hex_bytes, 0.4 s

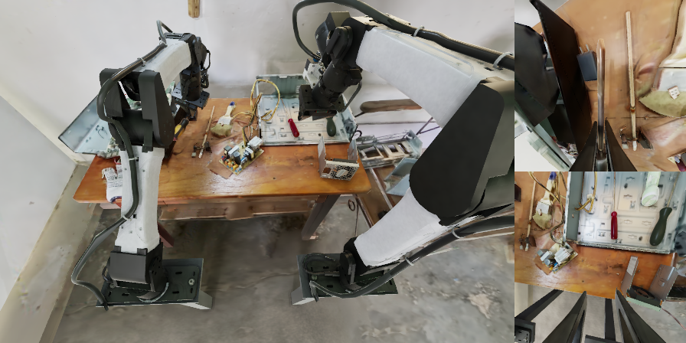R 143 370 449, -14 93 34, 98 9 17, 36. L -220 476 592, -23 95 20, 94 27 -21, 8. Camera 560, 2 81 58, 100 -2 0

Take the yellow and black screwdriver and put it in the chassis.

8008008008008008009A37ED9877235468496BEFFF
